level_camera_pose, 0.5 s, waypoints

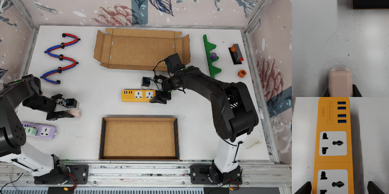R 47 818 356, -61 79 0, 0 0 100, 75. L -299 817 262, 58 81 -1, -1 0 -100, 26. Camera 847, 2 92 38, 100 -2 0
R512705339439579500500500600075 L425704315558581499499500400026

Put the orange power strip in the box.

R511706338438579499499500600076 L425704316557582499498500400000
